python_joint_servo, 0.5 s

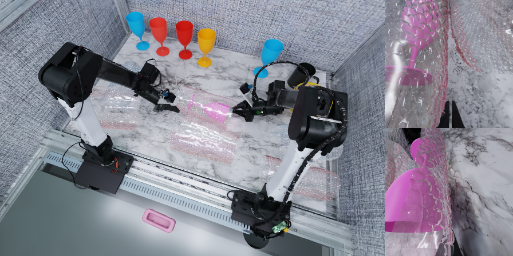R joints 6 121 69 -31 -59 -61, 360 -124 36, -2 86 -51, 94 -16 -29, 2. L joints -11 105 46 -16 55 84, 282 111 37, 0 -83 -55, -97 12 -19, 1. Camera -91 -80 710, 41 13 -90, 30 -95 0
right.servo_j([0.098, 2.107, 1.209, -0.541, -1.031, -1.069])
right.gripper.move(0.002)
left.servo_j([-0.183, 1.833, 0.808, -0.276, 0.957, 1.465])
left.gripper.move(0.001)

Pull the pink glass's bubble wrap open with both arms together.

right.servo_j([0.059, 2.304, 1.532, -0.974, -1.084, -1.124])
right.gripper.move(0.000)
left.servo_j([-0.197, 1.745, 0.556, 0.230, 0.945, 1.467])
left.gripper.move(0.000)
